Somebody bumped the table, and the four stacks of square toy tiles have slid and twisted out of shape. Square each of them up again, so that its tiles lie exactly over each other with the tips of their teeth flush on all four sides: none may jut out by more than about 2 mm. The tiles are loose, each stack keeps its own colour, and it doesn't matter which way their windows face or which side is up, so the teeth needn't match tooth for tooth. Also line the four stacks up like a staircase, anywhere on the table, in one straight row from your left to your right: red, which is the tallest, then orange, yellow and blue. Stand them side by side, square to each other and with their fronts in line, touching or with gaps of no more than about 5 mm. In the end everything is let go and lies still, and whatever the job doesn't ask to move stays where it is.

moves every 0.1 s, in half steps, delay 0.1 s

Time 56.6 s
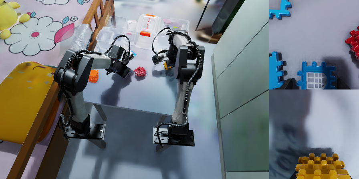C563 R555705397499600500488500599049 L487707390533587536573500432064

L498516487493502505478
L499514486491502505488
L497514483491500505495
L497516483491502505495
L497516483491502505495
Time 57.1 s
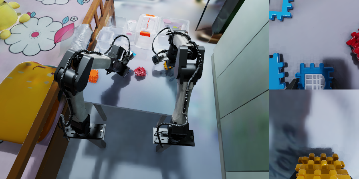C563 R555705397499600500488500599049 L487707391534587537574500432048

L497516483491502506505
L497516481491502506500
L497516483491502506500
L497516483491500506500
L495516483491500506500
L495516483491500506500
L495516485491500506500
L495516483491500506500
L495516483491500506500
L495516483491500506500
L495516483491500506500
L495516483491500506500
L495516485491500506500
L495508485491500506500
L495500485491500506500
L494486487491500506500
L495472491491502505500
L480472509491502505500
L469470527493502505500
L459472546
L458474554501506504500
L469474547503508505500
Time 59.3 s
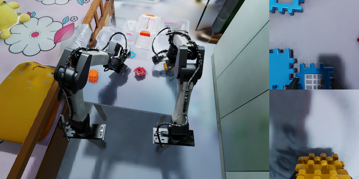C563 R555705397499600500488500599049 L481707394532589532575496434048

L477474541503510505500
L482474535505510505500
L484474532506508503500
L487476530506508503500
L489478528506508503500
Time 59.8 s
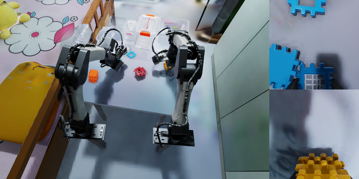C563 R555705397499600500488500599049 L477706399533590530574495433048

L491478527505508505500
L492484523505506505500
L493488519505506505500
L495490515505506505500
L495492515505506505500
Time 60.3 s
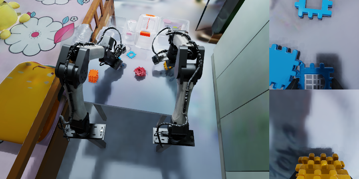C563 R555705397499600500488500599049 L476706401533589530574495432048

L495492515505504505500
L495492515505504505500
L495492515505504505500
L495492515505504505500
L495492515505504505500
L496492513503502505500
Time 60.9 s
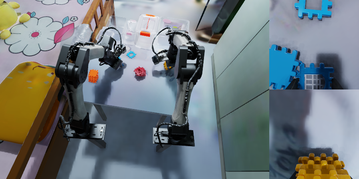C563 R555705397499600500488500599049 L476707402534589531573496431048

L494492509
L495492505
L496492501
L496492501
L497492504
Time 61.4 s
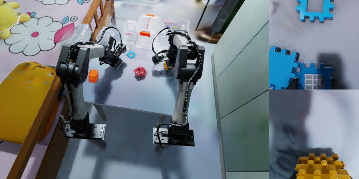C563 R555705397499600500488500599049 L476707403533589530572497431048

L499492504
L500492502
L502494502
L502494502
L502494502
L502494502
L502494502
L502494502
L503490496
L506486491
L504476489
L504464487
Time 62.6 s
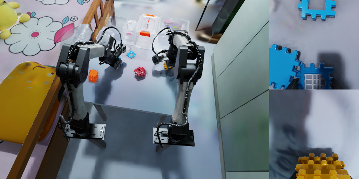C563 R555705397499600500488500599049 L475707402531590530572498431048

L504456491
L505450497
L506452501505500497500
L507454505507500497500
L509458506507500495500
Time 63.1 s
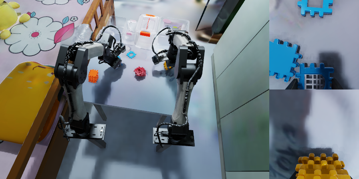C563 R555705397499600500488500599049 L474703401530591528573497431048

L509464508507500495500
L509466508507500495500
L509468508507500495500
L511468508509500495500
L511468508509502495500
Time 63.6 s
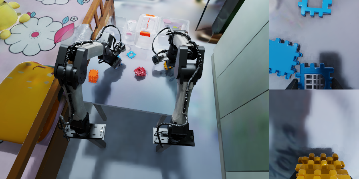C563 R555705397499600500488500599049 L474702400530591528573497431048

L508472510509500495500
L507480507505500497500
L505492505
L506498503
L504504499
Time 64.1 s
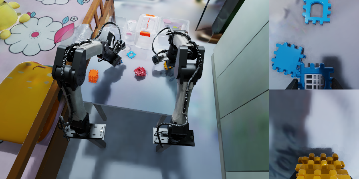C563 R555705397499600500488500599049 L475698402531590532573499431048

L502504498
L502504498
L502504498
L502504498
L502504498
L502504498
L502504498
L502504498
L506504489500496498500
L509506481500492498500
L514510466500484498500
L514512456502478500500
L505506470506480501500
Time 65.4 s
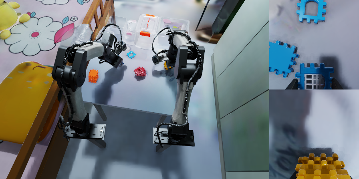C563 R555705397499600500488500599049 L479700396531590530576495435048

L499508486508478503500
L492514497509478504500
L489520494509478506500
L491520494507484505500
L489516502509488506500
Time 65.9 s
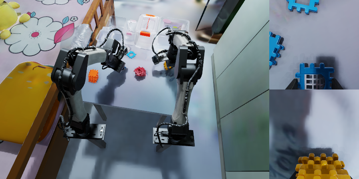C563 R555705397499600500488500599049 L480703392529590532581495442048

L486512510509492504500
L487516506509494506500
L485522503507496505500
L484524501505496507500
L486524500505496507500
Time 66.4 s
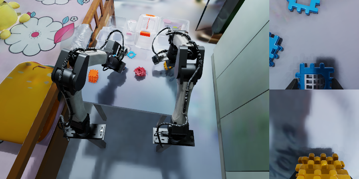C563 R555705397499600500488500599049 L481704394530589536582495443048

L484524499503496507500
L484524497503496509500
L484524497501496508500
L482524497501496508500
L482524497501496508500
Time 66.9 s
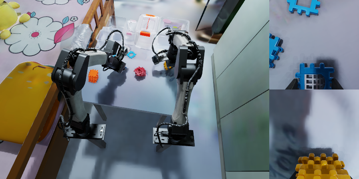C563 R555705397499600500488500599049 L480704394530588537582496443048

L485522495501496508500
L490516498501496506500
L494510501
L498506502
L500506498
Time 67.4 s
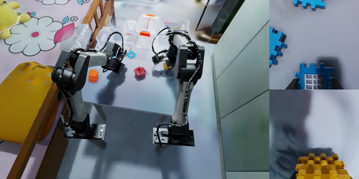C563 R555705397499600500488500599049 L478706394526589538583500445048

L501504496
L503502496
hold
hold
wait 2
L500500498500502500514
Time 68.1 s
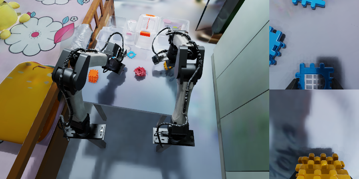C563 R555705397499600500488500599049 L479707394526589538583499445048

L502500498
L502500498500502500496
L502500498498502500495
L500500498500500500495
hold
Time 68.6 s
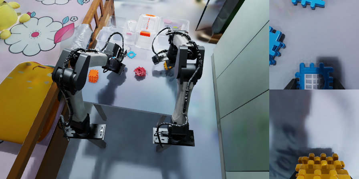C563 R555705397499600500488500599049 L479707394526589538583499445054

L500500500500502500513
L500500500500502500515
L500500500500502500508
hold
L500492500500502500505
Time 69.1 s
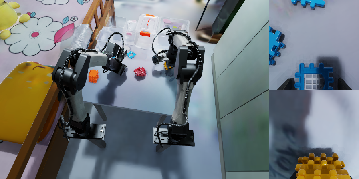C563 R555705397499600500488500599049 L479707394526589538583499445067

L498482500500502500505
L498466500
L500450500
L495436517500518500500
L490422535502530498500
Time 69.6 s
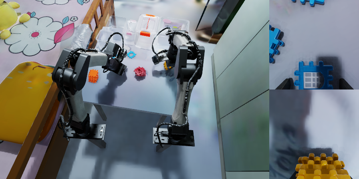C563 R555705397499600500488500599049 L478705394525590535581500442070

L485428560505544497500
L475452571503552496500
L474486566496558497500
L478504553492560499500
L489502527491550496500
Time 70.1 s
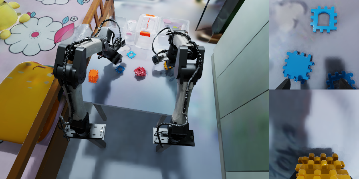C563 R555705397499600500488500599049 L473698410533589532567502425070

L495500519493546495500
L498502514495540495500
L500504512495532493500
L498512502495522493500
L501512494495514493500
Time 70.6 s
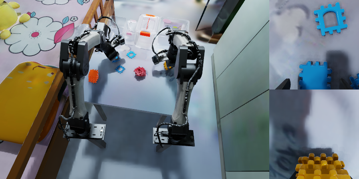C563 R555705397499600500488500599049 L471702416538590524550502414070

L505510493495510493500
L505512495495508493500
L505514493495506493500
L505512495497506493500
L505510497497504491500
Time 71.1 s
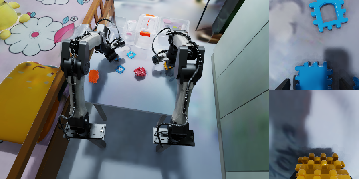C563 R555705397499600500488500599049 L471704415538590522548501413070

L505512497497504491500
L505516495497504491500
L505516495497504493500
L503512494497504493500
L503508494497504493500
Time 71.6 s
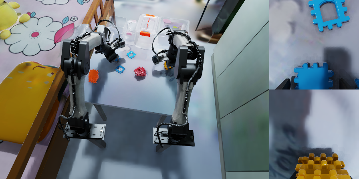C563 R555705397499600500488500599049 L471706415538590521548500412070

L503506494497504493500
L505506495497504493500
L503506494497504493500
L503504496497502493500
hold
